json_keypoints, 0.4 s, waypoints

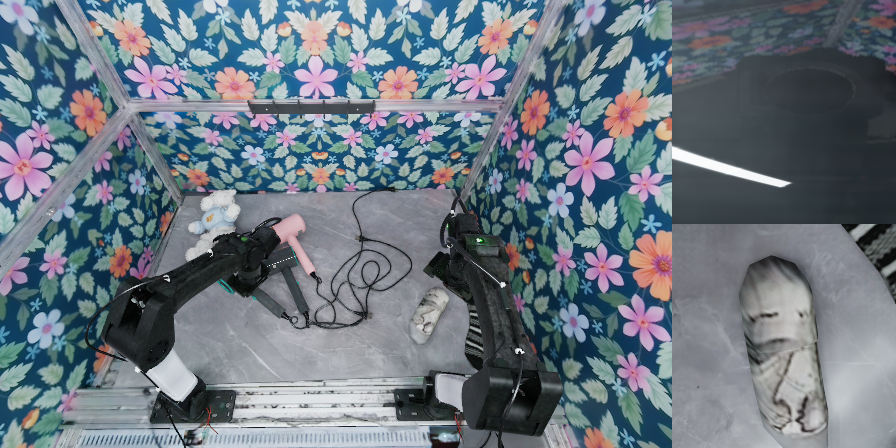R 241 -349 189, 18 -15 -97, -70 -71 -2, 89. L 292 199 86, 14 23 -96, 79 -61 -3, 33. Camera -109 -48 883, 62 -1 -78, -1 -100 1
{"right": {"points": [219.2, -331.1, 305.7, 279.5, -310.5, 190.4, 202.7, -387.9, 187.9]}, "left": {"points": [275.0, 171.4, 201.3, 313.1, 183.1, 85.1, 271.3, 215.1, 86.6]}}

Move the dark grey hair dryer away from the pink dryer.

{"right": {"points": [227.4, -332.3, 303.4, 287.6, -314.8, 187.2, 210.5, -393.6, 187.6]}, "left": {"points": [252.7, 208.3, 237.5, 283.1, 226.4, 122.4, 268.9, 240.5, 122.6]}}
